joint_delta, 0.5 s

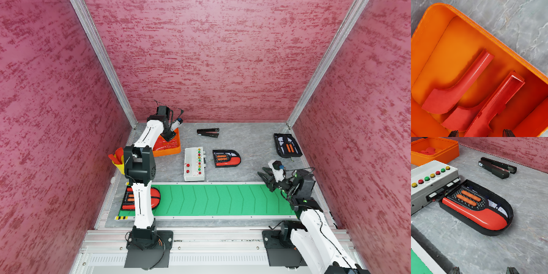R joints -6 42 16 0 -43 -19, 261 -218 169, 73 60 -32, 64 -77 2, 34. L joints -4 126 113 -53 -2 42, 523 274 124, 40 1 -92, -65 -71 -29, 33. Camera -120 67 892, 64 -1 -77, -1 -100 1

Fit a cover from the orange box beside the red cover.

R500500500498500500501 L472602608396484764501
